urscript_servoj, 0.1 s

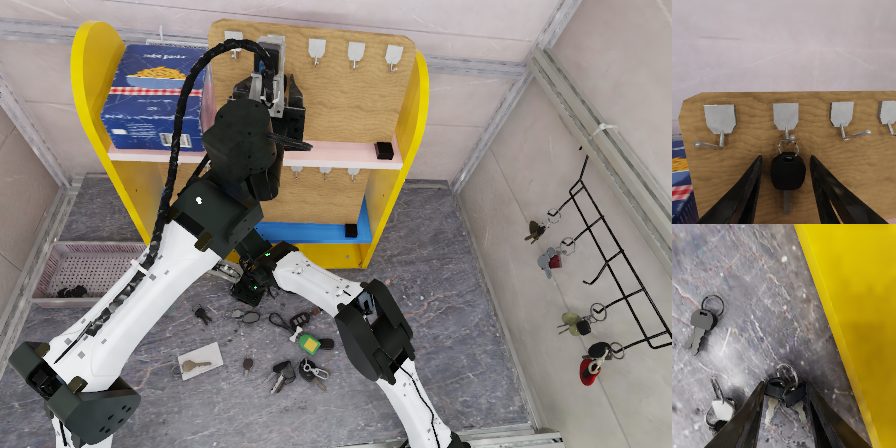R joints 41 140 110 -40 -11 -26, 393 83 14, 15 39 -91, 93 -36 0, 42. L joints -41 118 134 -7 -34 7, 489 5 534, 98 -11 14, -11 -99 -2, 46. Camera 1 2 861, 57 -16 -81, -9 -99 14
servoj([0.7205, 2.4360, 1.9239, -0.6962, -0.1954, -0.4520]) # right
rq_move(139) # right
servoj([-0.7132, 2.0602, 2.3456, -0.1281, -0.5922, 0.1206]) # left
rq_move(128) # left

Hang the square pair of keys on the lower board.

servoj([0.7196, 2.4244, 1.9167, -0.7001, -0.1914, -0.4547]) # right
rq_move(154) # right
servoj([-0.7152, 2.0461, 2.3297, -0.1283, -0.5942, 0.1210]) # left
rq_move(125) # left
